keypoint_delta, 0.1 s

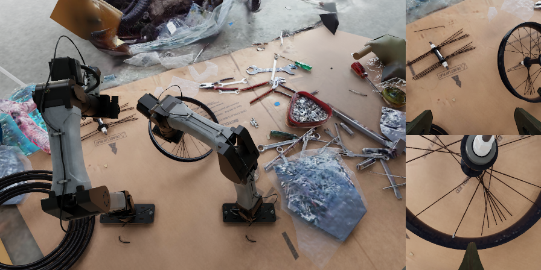R -109 780 414, -3 98 19, 90 11 -42, 0. L -311 620 428, 2 89 46, 100 -1 -1, 92. Camera 926, 1 88 48, 100 -1 0

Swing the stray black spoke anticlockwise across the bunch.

R495507499509494522506496517 L500500500
